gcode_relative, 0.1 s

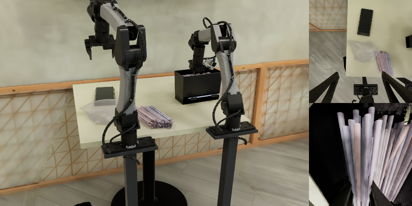R 454 -265 117, 23 -4 -97, -97 -5 -23, 30. L 275 275 317, 46 0 -89, 0 -100 1, 93. Camera -1004 455 613, 88 -29 -37, -31 -95 0

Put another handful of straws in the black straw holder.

T1 G91 G1 X-0.2 Y0.0 Z-0.7 A0.0 B0.0 C0.0 S0.0
T2 G91 G1 X0.0 Y0.0 Z0.0 A0.0 B0.0 C0.0 S93.2
